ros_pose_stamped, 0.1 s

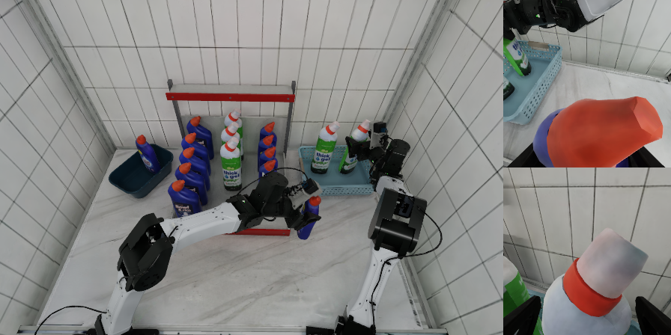R 629 -447 197, 95 30 -7, 30 -95 1, 91. L 321 -232 196, 23 -88 -42, -97 -25 2, 65. Camera -116 -57 900, 65 1 -76, 1 -100 0
right_pose: {position: {x: 0.6292, y: -0.4469, z: 0.1971}, orientation: {x: -0.722, y: -0.114, z: -0.674, w: 0.102}}
right_gripper: {position: 0.0906}
left_pose: {position: {x: 0.3209, y: -0.2324, z: 0.1963}, orientation: {x: 0.669, y: -0.510, z: 0.424, w: 0.335}}
left_gripper: {position: 0.0651}

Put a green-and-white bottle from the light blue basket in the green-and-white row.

right_pose: {position: {x: 0.6311, y: -0.4461, z: 0.1972}, orientation: {x: -0.723, y: -0.107, z: -0.674, w: 0.103}}
right_gripper: {position: 0.0907}
left_pose: {position: {x: 0.3383, y: -0.2130, z: 0.2351}, orientation: {x: 0.711, y: -0.413, z: 0.492, w: 0.287}}
left_gripper: {position: 0.0242}
